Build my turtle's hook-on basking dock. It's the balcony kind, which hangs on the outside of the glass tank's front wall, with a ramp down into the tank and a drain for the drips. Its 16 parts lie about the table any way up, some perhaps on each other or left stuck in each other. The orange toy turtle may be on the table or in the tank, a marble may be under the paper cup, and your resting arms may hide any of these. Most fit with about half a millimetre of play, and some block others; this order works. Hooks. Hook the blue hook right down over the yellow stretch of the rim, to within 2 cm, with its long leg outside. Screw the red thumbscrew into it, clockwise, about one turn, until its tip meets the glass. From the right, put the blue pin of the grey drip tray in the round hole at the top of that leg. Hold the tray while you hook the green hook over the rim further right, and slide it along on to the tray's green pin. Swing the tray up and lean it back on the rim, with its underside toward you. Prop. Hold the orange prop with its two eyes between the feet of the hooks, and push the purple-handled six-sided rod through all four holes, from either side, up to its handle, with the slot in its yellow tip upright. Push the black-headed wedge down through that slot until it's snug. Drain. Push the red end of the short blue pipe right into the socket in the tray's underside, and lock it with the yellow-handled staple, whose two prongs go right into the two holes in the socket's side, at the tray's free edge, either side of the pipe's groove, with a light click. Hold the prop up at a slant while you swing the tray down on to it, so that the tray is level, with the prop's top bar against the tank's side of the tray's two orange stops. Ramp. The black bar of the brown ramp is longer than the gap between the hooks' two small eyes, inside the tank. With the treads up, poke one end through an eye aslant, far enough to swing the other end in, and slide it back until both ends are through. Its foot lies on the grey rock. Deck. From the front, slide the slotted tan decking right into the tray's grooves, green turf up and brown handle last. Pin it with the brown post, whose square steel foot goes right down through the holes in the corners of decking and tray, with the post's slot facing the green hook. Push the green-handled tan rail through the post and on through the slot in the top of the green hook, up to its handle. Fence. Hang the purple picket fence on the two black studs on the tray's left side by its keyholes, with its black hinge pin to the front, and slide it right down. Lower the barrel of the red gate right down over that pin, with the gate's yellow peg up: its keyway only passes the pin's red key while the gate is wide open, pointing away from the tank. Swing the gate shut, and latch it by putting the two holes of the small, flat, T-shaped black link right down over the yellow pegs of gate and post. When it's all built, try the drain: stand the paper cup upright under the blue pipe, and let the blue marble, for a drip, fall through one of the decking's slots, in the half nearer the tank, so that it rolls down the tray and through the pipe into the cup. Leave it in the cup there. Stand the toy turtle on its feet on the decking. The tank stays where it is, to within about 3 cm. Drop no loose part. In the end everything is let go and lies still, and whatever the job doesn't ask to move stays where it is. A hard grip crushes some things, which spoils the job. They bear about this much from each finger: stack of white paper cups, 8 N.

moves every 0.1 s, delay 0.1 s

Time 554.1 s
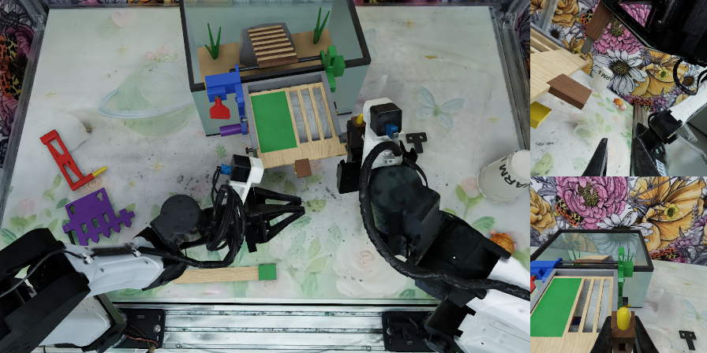C571 R530642316484526595599499517018 L510667290598498519515444419024

R501508499
R501510499
R501511499
R501512498
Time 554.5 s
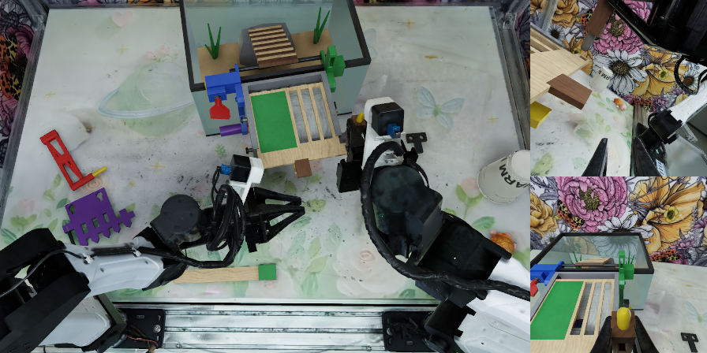C571 R529642316484525595599500517018 L510667290598498519515444419024

R501512498
R502512498
R502510499
R501505499
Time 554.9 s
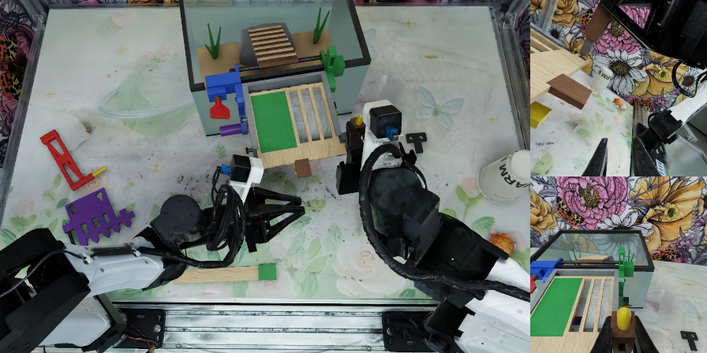C571 R530644316484526595599498517018 L510667290598498519515444419024

R501502500
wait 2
R500501500
R500502500
R500502500
R500502500
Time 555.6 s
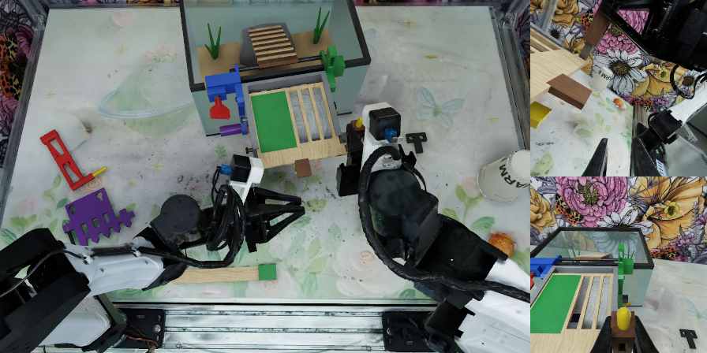C571 R530645316485527595599498517018 L510667290598498519515444419024

R500502500
R500503500
R500504500
R500504501
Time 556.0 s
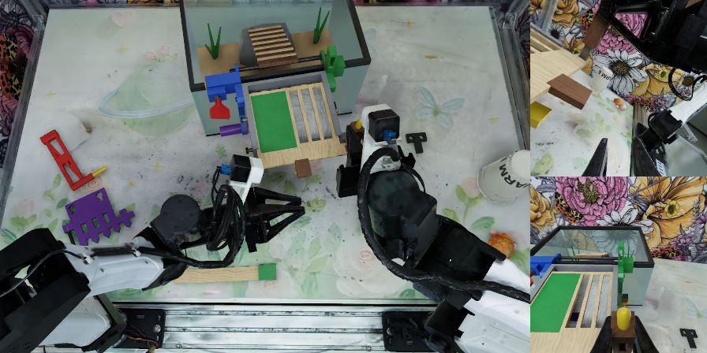C571 R530646316485527595599498517018 L510667290598498519515444419024

hold
hold
hold
hold
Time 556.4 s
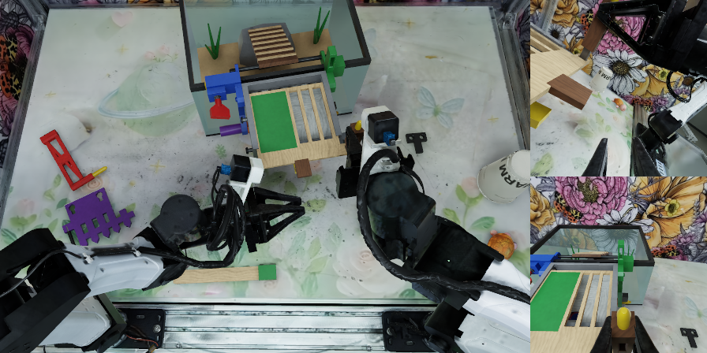C571 R530647316485527595599498517018 L510667290598498519515444419024

R500503500
R500506500
R499506500
R499508501
R499511501
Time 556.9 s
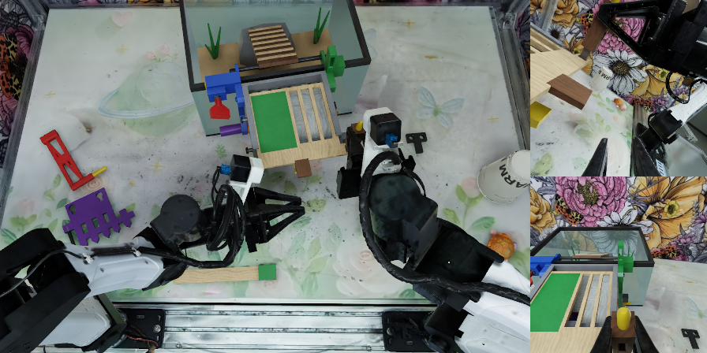C571 R530647316484525595599499516018 L510667290598498519515444419024

R499511501
R498514501
R498517501498499498490
R497517501498499497490
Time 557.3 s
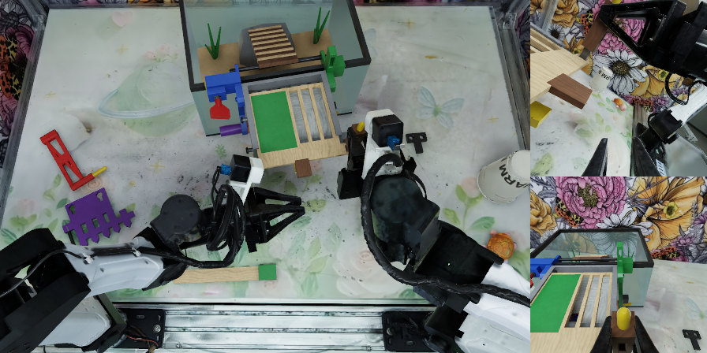C571 R531647315484523596599501516018 L510667290598498519515444419024

R497516501497499497490
R497514501497499496490
R497514501497499497490
R497514501497499497490
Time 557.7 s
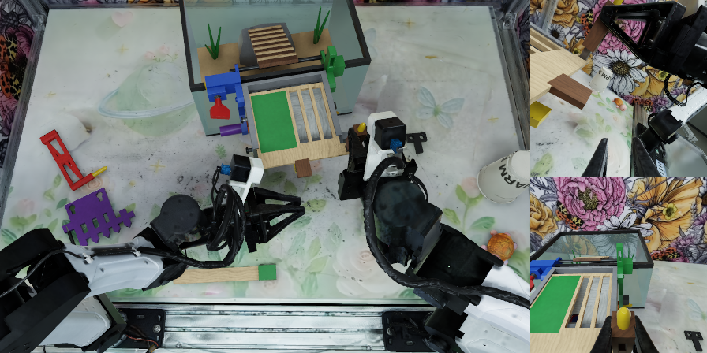C571 R531647315484522596599502516018 L510667290598498519515444419024

R497514501497499497490
R497514501497499496490
R497514501496498496490
R497513501496498496490
R497513501496498496490
R497514501496498496490
R498513501496499496490
R498513501497499496490
R498513501497499496490
R498509501497499496490
R497504501498499495490
R497506502497499494490
R496507503495499493490
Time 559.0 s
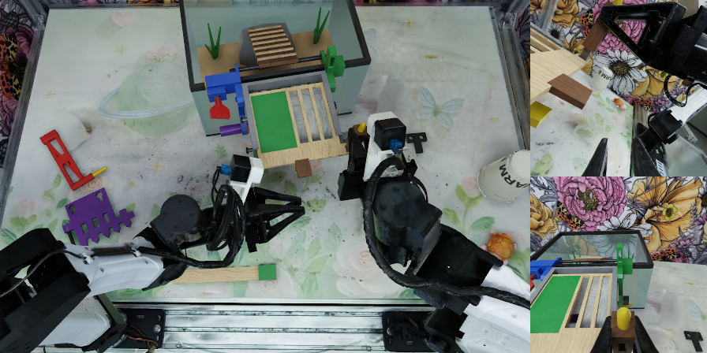C571 R531647315484522596599501516018 L510667290598498519515444419024

R497509503494499495490
R498510504493499497490
R500512503495499500490
R501513502496499502490
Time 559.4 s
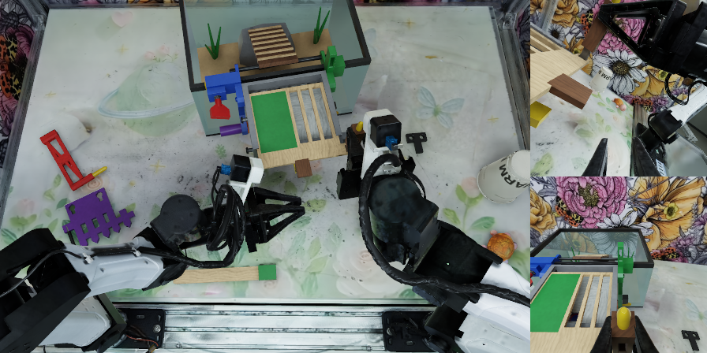C571 R530647316484524596599499517018 L510667290598498519515444419024

R501514500499500501490
R500516499501500500490
R499515500498500498490
R497515501495499495490
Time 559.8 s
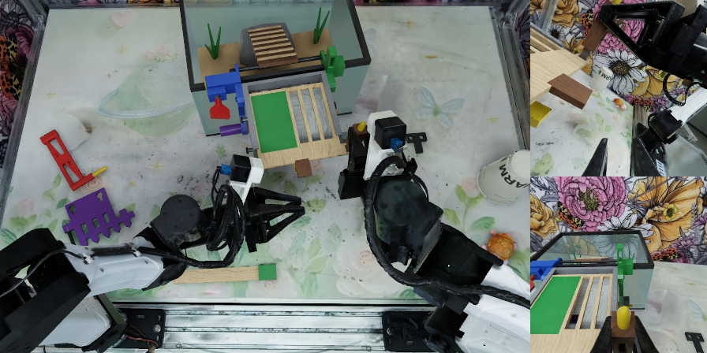C571 R530649315483522596599501517018 L510667290598498519515444419024

R498509501496499496490
R500504500497499498490
R500504500497499498490
R500504500497499498490
R500504500497499498490
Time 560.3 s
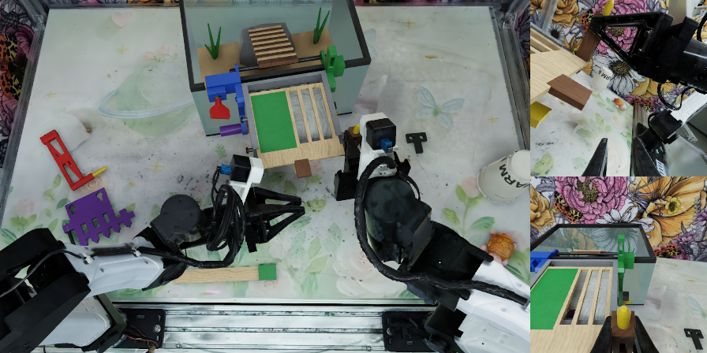C571 R530651316484525596599499517018 L510667290598498519515444419024

R500503500498500498490
R500503500
R500503500
R500502499
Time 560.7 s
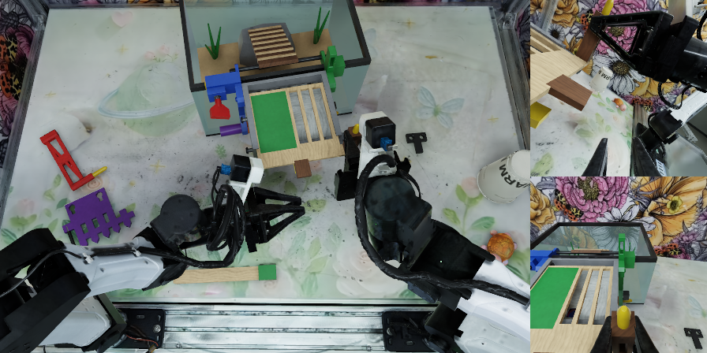C571 R530651316484526595598498517018 L510667290598498519515444419024

R500502499
R500502499
R500502499
R500502499
hold
R501502500
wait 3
R500501500
R500499500
R501499500500500500524
R501499500500500500524
R501499500500500500520
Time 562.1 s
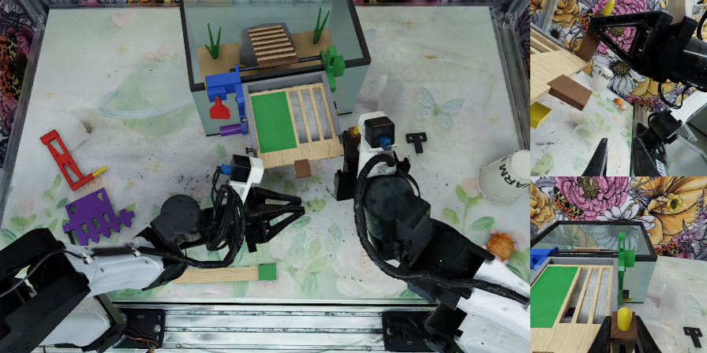C571 R530654316485530594598495517040 L510667290598498519515444419024

R499490500503500504500
R498486501505500505500
R498485501505500506500
R501484495505500506500
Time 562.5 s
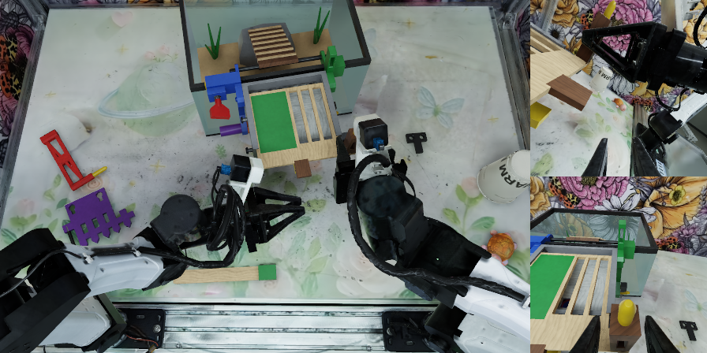C571 R530654316485531594598495517041 L510667290598498519515444419024

R502485488504500504500
R503490489502500503500
R503496488
R505502490499502498500
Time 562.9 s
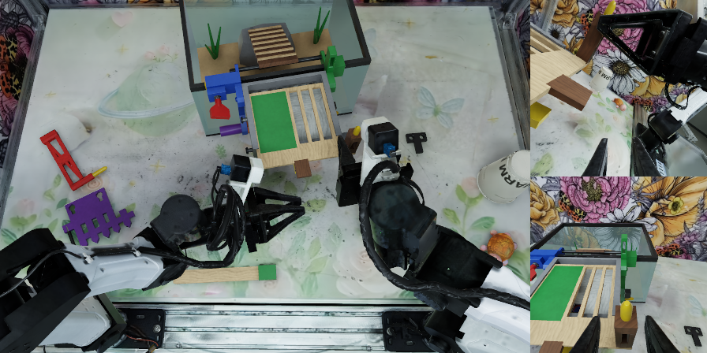C571 R530649313482526595598499519041 L510667290598498519515444419024

R505502488499502498500
R506500489499503498500
R507501490499503498500
R506501491499503498500
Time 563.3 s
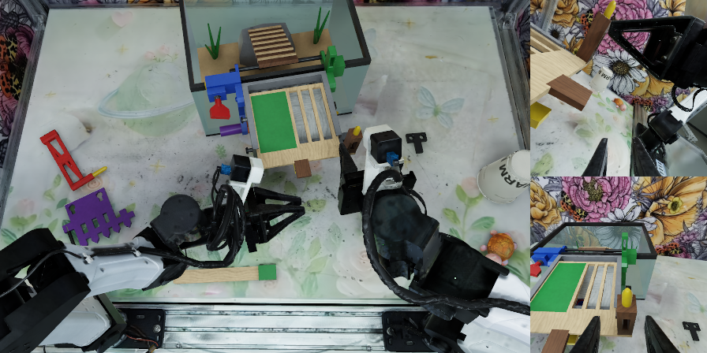C571 R530649309482526595598499519041 L510667290598498519515444419024

R506499491
R506499492
R505499495
R505499498
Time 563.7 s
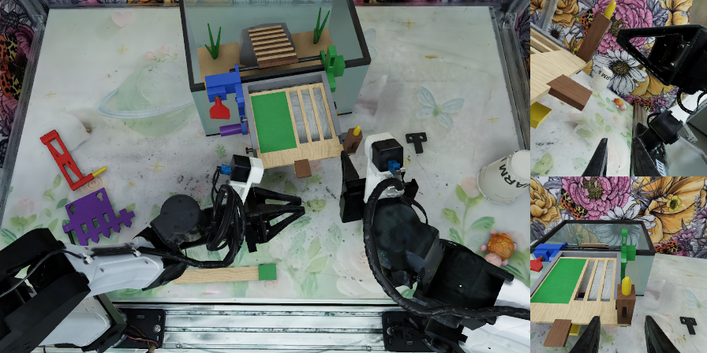C571 R531649307483527595598499519041 L510667290598498519515444419024

R503499499
R503499500
R502498500
R502498500
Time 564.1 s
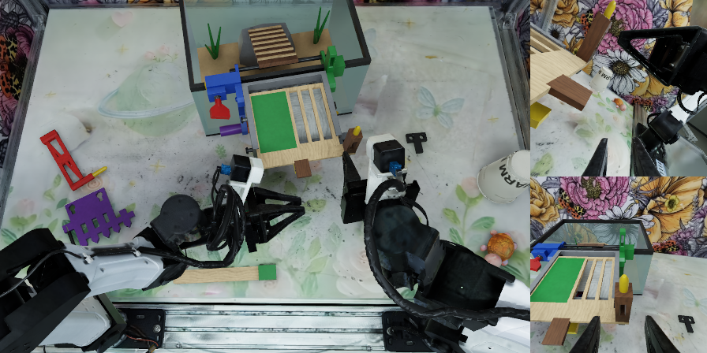C571 R531649307483527595598498518041 L510667290598498519515444419024

R502498500
R501498500
R500497500
R499497500
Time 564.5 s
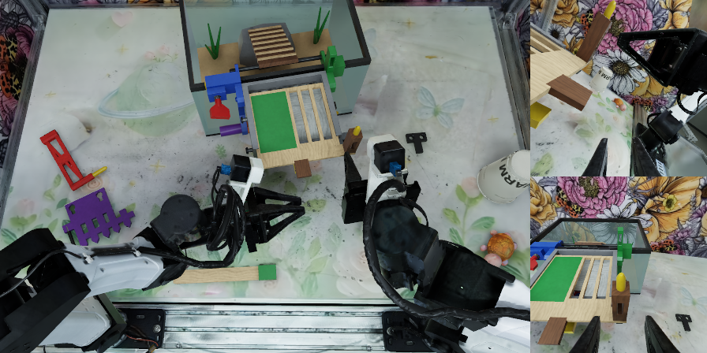C571 R532650307485527595599497517041 L510667290598498519515444419024

R499497500
R499498500
hold
hold
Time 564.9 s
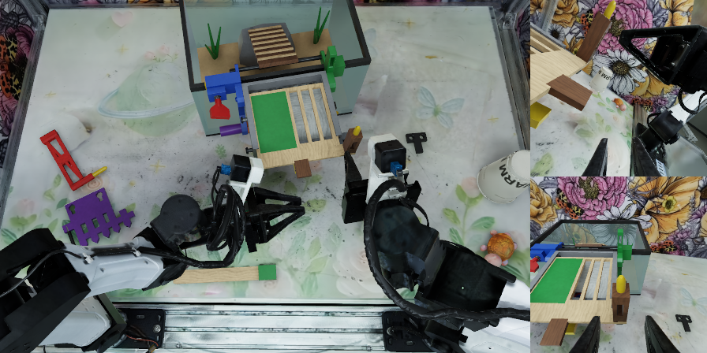C571 R532649307485527595599498517041 L510667290598498519515444419024

hold
L499499501501493499494
L498498501502486499494
L496497502503479498491
L492494507505474498494
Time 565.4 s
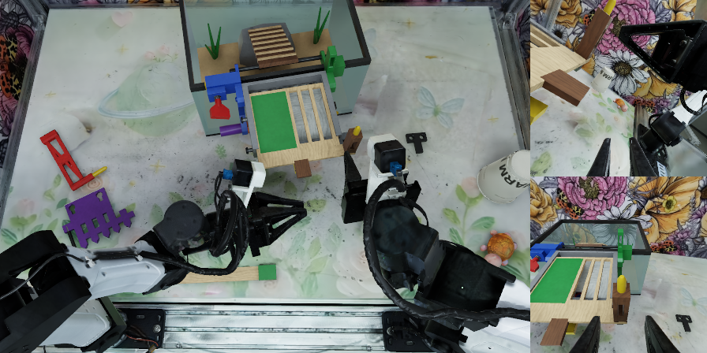C571 R532649307485527595599497517041 L511668287597499525520444420016

L490491512505471497493
L488490514505469497495
L487491515505468497495
L485492515504467497500
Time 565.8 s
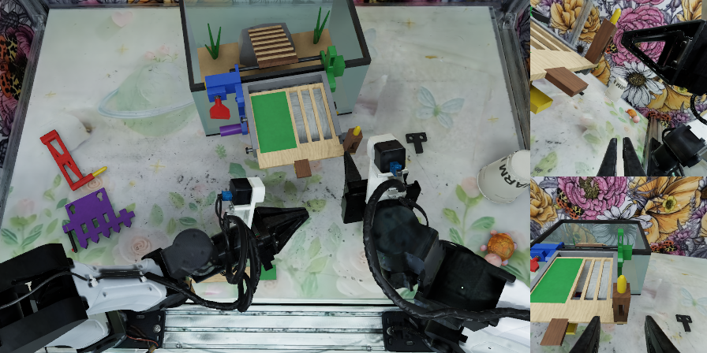C571 R532649307485527595599498517041 L512667287589496546537447424005

L484495516503467498495
L484496516502467498500
L485494516501467498500
L486491514501467497500
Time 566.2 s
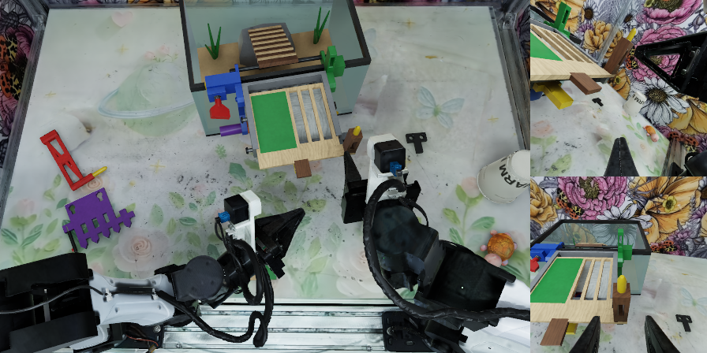C571 R532649307485527595599498517041 L510667288574494568556448435000

L485492513500468498500
L485495512500468499500
L484497511499468500500
L485499509498469501500
